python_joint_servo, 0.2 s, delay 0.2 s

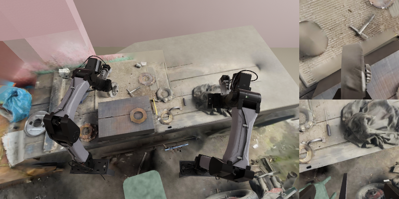R joints -14 76 98 -85 -4 -11, 270 -362 299, 44 -2 -90, -4 -100 0, 92. L joints -9 104 102 -66 12 2, 409 210 200, 32 -25 -91, -26 -95 17, 23. Camera -95 -46 976, 48 2 -87, 2 -100 -1
right.servo_j([-0.247, 1.335, 1.711, -1.487, -0.078, -0.193])
right.gripper.move(0.092)
left.servo_j([-0.159, 1.813, 1.783, -1.158, 0.209, 0.033])
left.gripper.move(0.023)

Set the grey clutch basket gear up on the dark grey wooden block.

left.servo_j([-0.354, 1.184, 1.265, -0.796, 0.069, -1.153])
left.gripper.move(0.000)
